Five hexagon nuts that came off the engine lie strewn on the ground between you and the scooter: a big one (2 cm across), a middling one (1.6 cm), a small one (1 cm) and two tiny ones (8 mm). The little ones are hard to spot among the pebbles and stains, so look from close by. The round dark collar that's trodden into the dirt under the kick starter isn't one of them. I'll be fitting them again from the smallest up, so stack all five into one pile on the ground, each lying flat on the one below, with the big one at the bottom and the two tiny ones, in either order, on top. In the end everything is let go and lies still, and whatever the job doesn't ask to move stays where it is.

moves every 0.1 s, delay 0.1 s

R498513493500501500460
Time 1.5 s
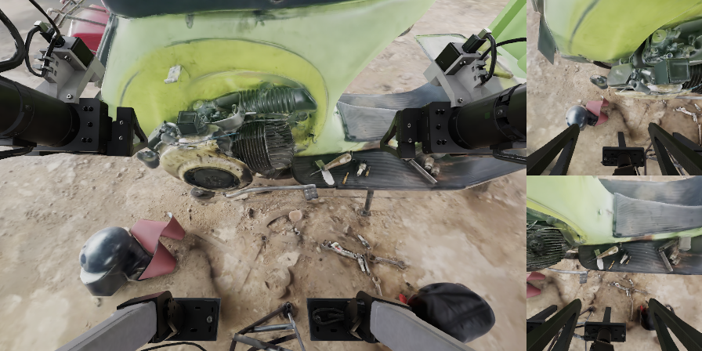C559 R564564307499587549600499503092 L436564305497588547600502502092

R495525485500503500460
R494533479500504500460
R493527480504505499481
R494523485507505499490
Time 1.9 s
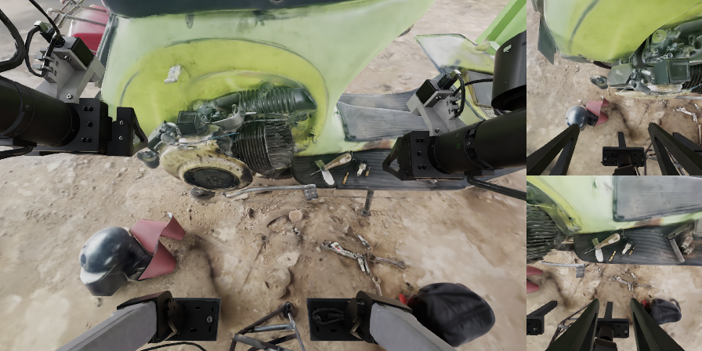C559 R563575301499590543600500501039 L436564305497588547600502502092

R494526488507506499500
R494529491506506499500
R494529493506506499500
R494530496506506499500
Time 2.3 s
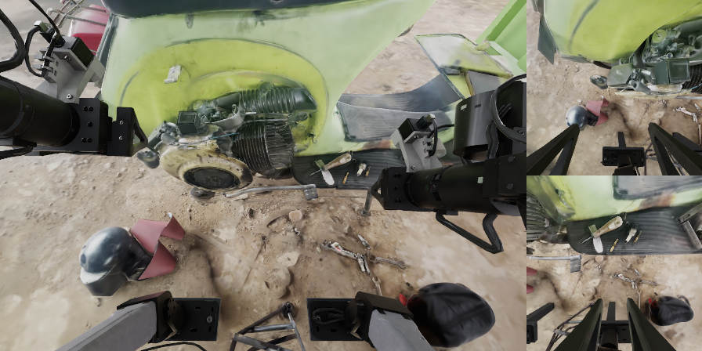C559 R560589293501590543600500497034 L436564305497588547600502502092

R495530497506507499500
R495530498506507499500
R495530500506507499500
R495531501506507499500
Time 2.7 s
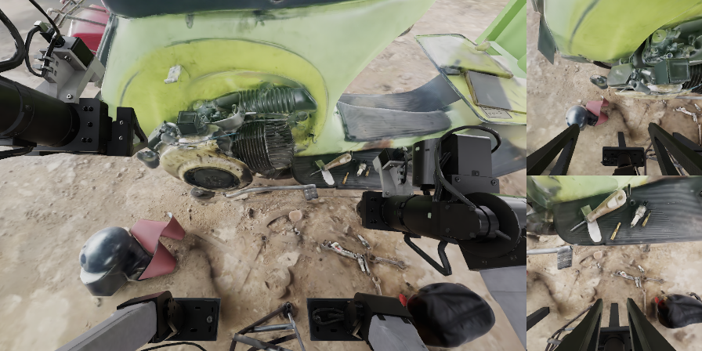C559 R557603289504591542600499493034 L436564305497588547600502502092

R495531502506507499500
R495532503506508499500
R495532505507508500500
R496531506507508500500
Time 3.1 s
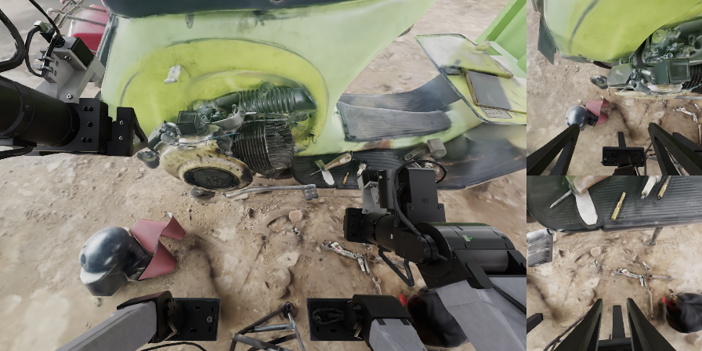C559 R555615287506591541599498489034 L436564305497588547600502502092

R496531508507508500500
R495531509508508500500
R494531510508508500500
R494533511507508500500
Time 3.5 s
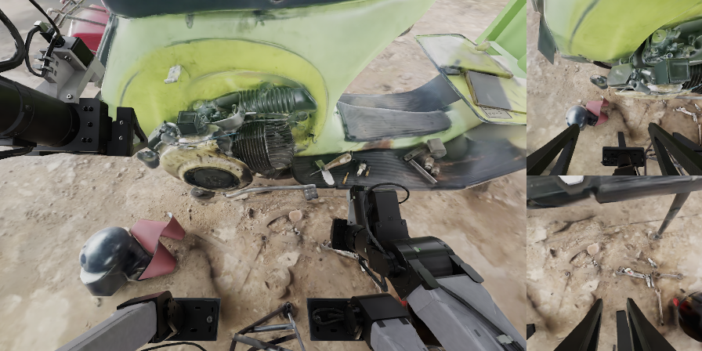C559 R553630285508591541599498484034 L436564305497588547600502502092

R494533513507509500500
R493534513506509500500
R492533514507509500500
R491532517509509501500
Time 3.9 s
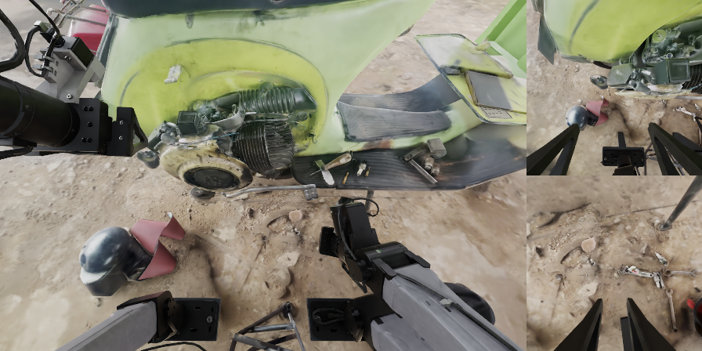C559 R550644283511592538598496480034 L436564305497588547600502502092

R491531519510508501500
R489531522510508501500
R487530526511508502500
R485528529513508502500
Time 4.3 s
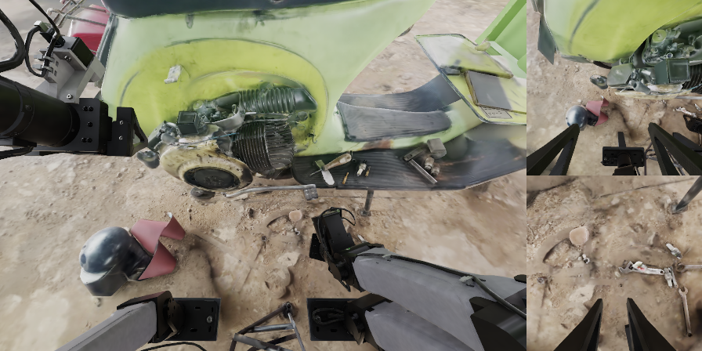C559 R548659282515593533597493476034 L436564305497588547600502502092

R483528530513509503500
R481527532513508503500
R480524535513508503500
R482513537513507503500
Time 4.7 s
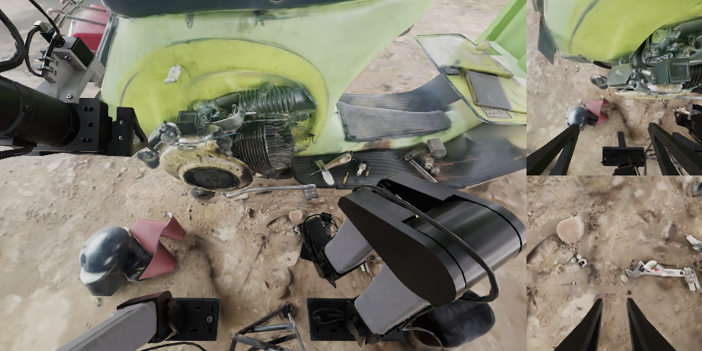C559 R545672284518593534595492471034 L436564305497588547600502502092

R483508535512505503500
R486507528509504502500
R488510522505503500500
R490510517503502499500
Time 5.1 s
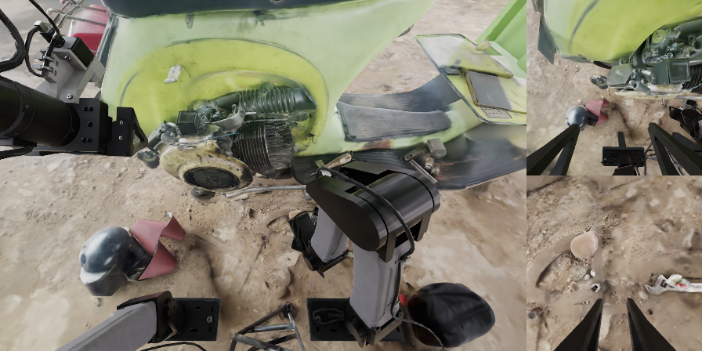C559 R540674291516590540595498468034 L436564305497588547600502502092

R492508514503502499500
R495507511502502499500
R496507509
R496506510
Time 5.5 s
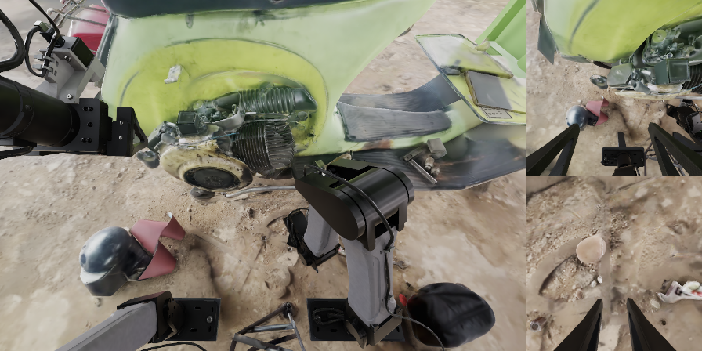C559 R538677295515590541594499467034 L436564305497588547600502502092

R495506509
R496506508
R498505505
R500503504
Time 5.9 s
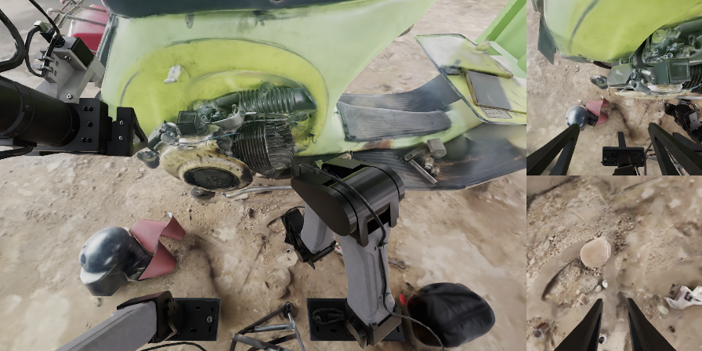C559 R536679297515590542594500467034 L436564305497588547600502502092

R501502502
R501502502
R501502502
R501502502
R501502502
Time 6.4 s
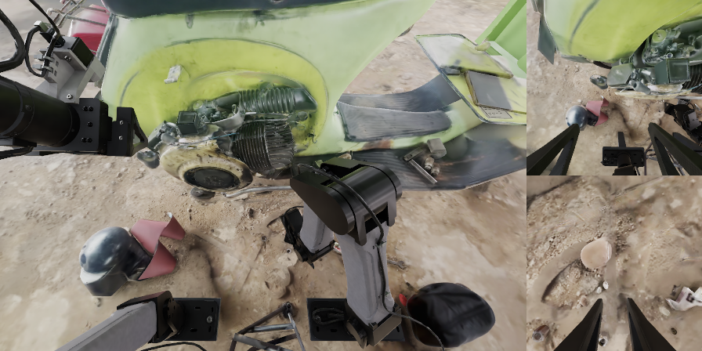C559 R536679297516589542594499466034 L436564305497588547600502502092

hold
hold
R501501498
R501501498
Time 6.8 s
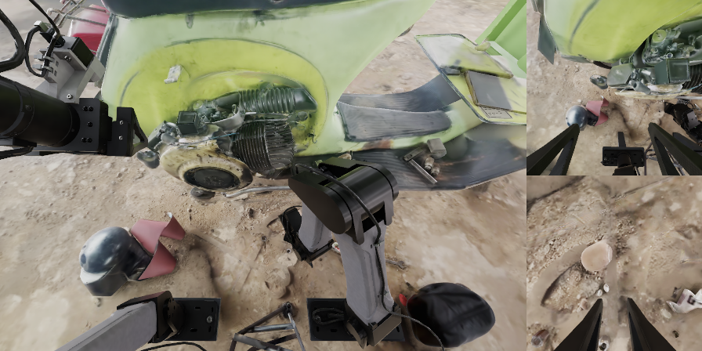C559 R536679298517589543594499466034 L436564305497588547600502502092

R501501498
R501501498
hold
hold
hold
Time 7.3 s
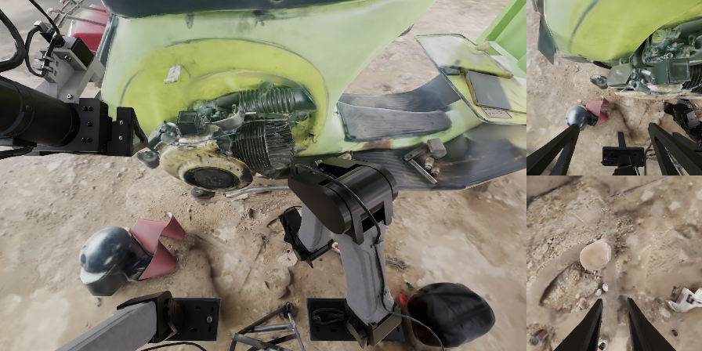C559 R536679298517589542594498466034 L436564305497588547600502502092

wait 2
R495500494500497500500
R491500488499495501500
R484500478497490501500
R483499472496488502500
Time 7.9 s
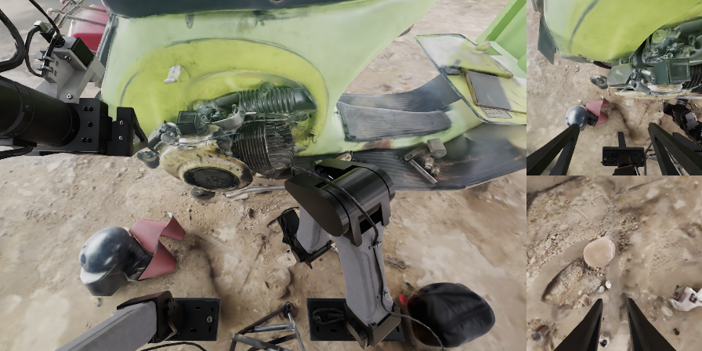C559 R534679297516589542595498469034 L436564305497588547600502502092

R485499472496488502500
R486499476496490503500
R485499483498491505500
R485499486498492505500
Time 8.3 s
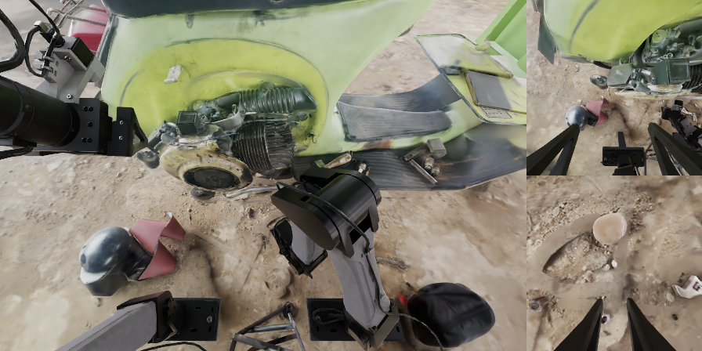C559 R529680289512591540598495483034 L436564305497588547600502502092

R488499487498493505500
R489499489498494505500
R492499491499496504500
R493501492499496504500
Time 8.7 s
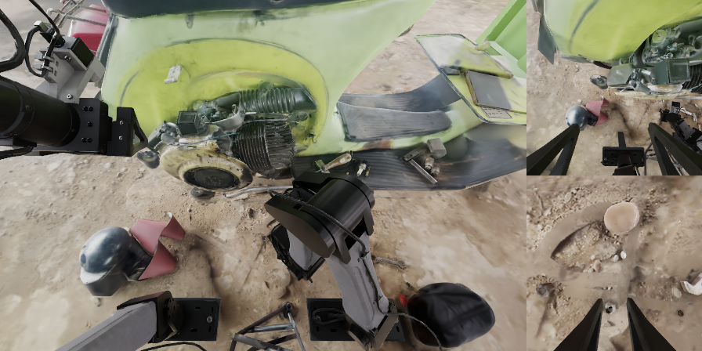C559 R527680286509592539599496487034 L436564305497588547600502502092

R494503493499497504500
R495506492499497504500
R495506492498497503500
R494503494499497504500
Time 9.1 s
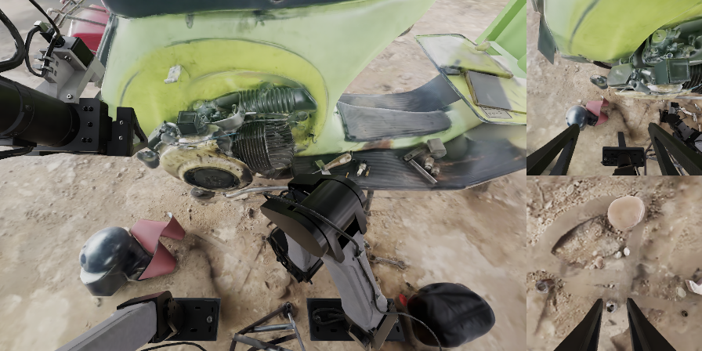C559 R527682285508592539599496490034 L436564305497588547600502502092

R494500497500498504500
R494499498500499504500
R495499497500499504500
R496499497499499503500
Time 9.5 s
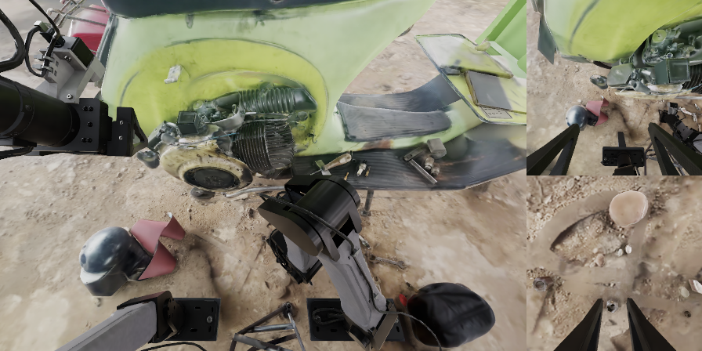C559 R526682284506592539600497491034 L436564305497588547600502502092

R497499497499499503500
R499499497
R500499498
hold
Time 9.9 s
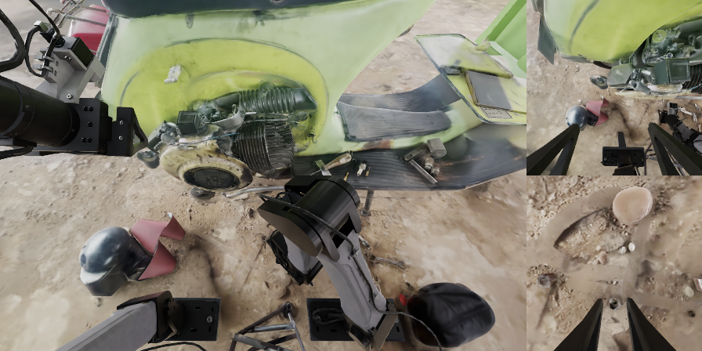C559 R525682283504593538600499492034 L436564305497588547600502502092

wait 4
R500502500500500499500
R499505498499499498500
R500507498
R500510498498499497500
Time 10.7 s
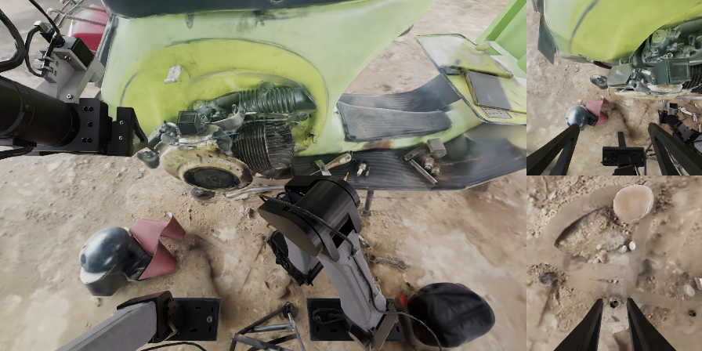C559 R525683283504593537600499492034 L436564305497588547600502502092

R501512497498499497500
R498510500
R497508501
R497505503
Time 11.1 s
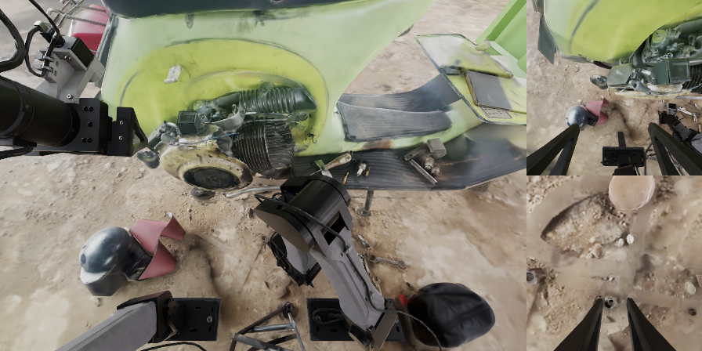C559 R526685281506593535600497492034 L436564305497588547600502502092

R497503503
R497503503
R497503503
R497503503
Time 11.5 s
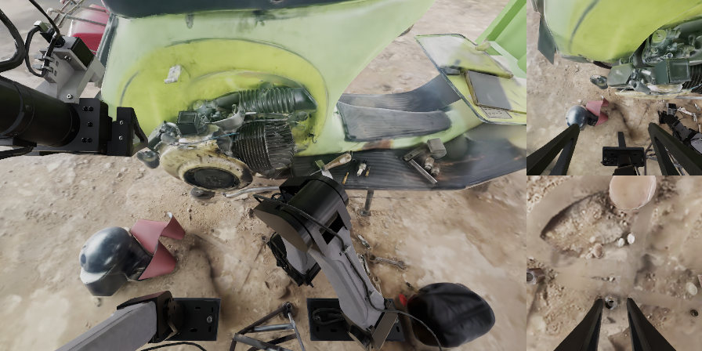C559 R526685282506593535600497492034 L436564305497588547600502502092

R498503502
hold
hold
hold
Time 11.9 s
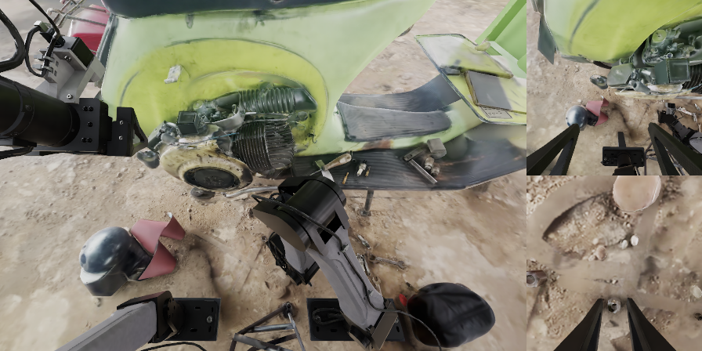C559 R525686282505593536600497493034 L436564305497588547600502502092

R501501500500500499476
R501501500499500499476
R502501499499500499487
R503501498499500499494
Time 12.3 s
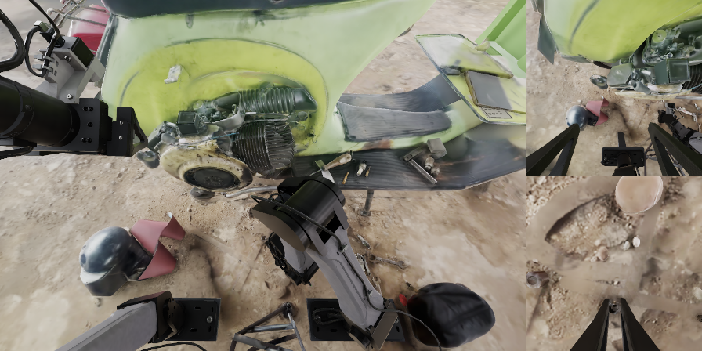C559 R525686283505593536600497493016 L436564305497588547600502502092

R502500499499500499494
R502500499499500499494
R502495499499500499504
R501490499
R501484499
R500479501
R492475506
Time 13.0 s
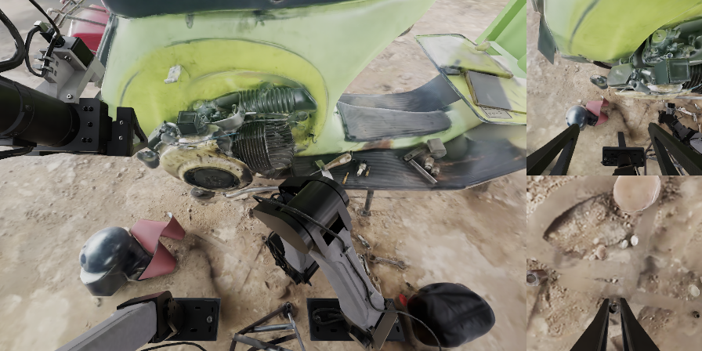C559 R525684283506593535600496493016 L436564305497588547600502502092

R490476505
R480481508500498499500
R470486511500497499500
R469489514
